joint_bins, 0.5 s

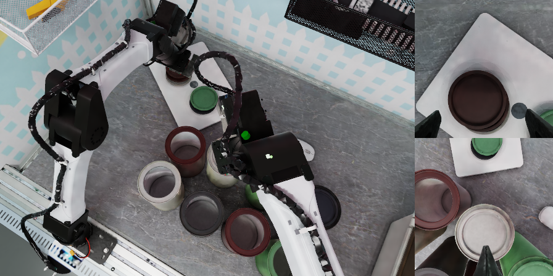R joints 46 120 124 -72 0 0, 338 46 198, 27 28 -92, 72 -69 0, 0. L joints 3 132 116 -47 0 1, 559 328 74, 44 2 -90, 3 -100 -1, 99. Camera 135 5 762, 33 17 -93, 48 -88 2

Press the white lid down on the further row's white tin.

129 128 127 128 128 129 0 128 128 125 132 129 129 255
